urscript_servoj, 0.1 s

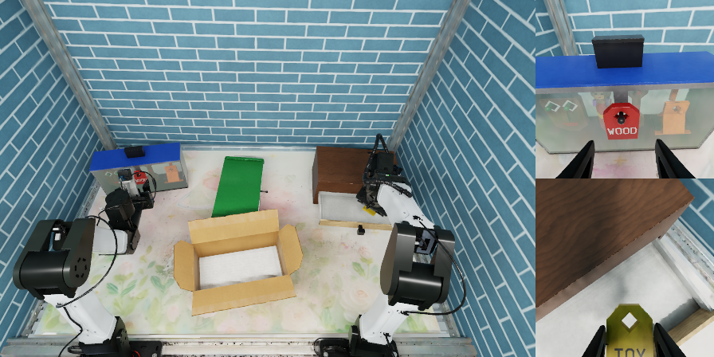R joints -9 97 73 -38 12 28, 400 -409 118, 40 -29 -87, -64 -77 -4, 39. L joints 3 102 36 56 -6 0, 464 348 124, 97 16 -19, 16 -99 -1, 53. Camera -132 -48 875, 64 -2 -77, -1 -100 2
servoj([-0.1655, 1.6889, 1.2671, -0.6585, 0.2128, 0.4849]) # right
rq_move(149) # right
servoj([0.0575, 1.7783, 0.6216, 0.9730, -0.1067, -0.0053]) # left
rq_move(112) # left

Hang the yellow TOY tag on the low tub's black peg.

servoj([-0.1633, 1.5508, 1.2574, -0.7327, 0.1255, 0.5694]) # right
rq_move(255) # right
servoj([-0.0233, 1.6550, 0.5807, 0.8947, -0.1204, -0.1060]) # left
rq_move(111) # left
